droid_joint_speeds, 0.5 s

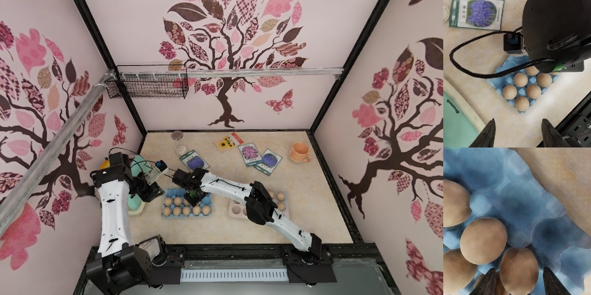R joints 64 147 137 -71 3 18, 236 170 53, 11 12 -99, 72 -69 0, 49. L joints 21 65 68 -81 26 63, 209 307 220, 33 -33 -88, -70 -71 0, 49. Camera -131 43 888, 64 0 -77, -1 -100 -1

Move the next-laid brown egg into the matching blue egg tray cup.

[-0.02, -0.30, -0.18, 0.00, 0.00, 0.00, 0.48, 0.00, 0.00, 0.00, 0.00, 0.00, 0.00, 0.48]
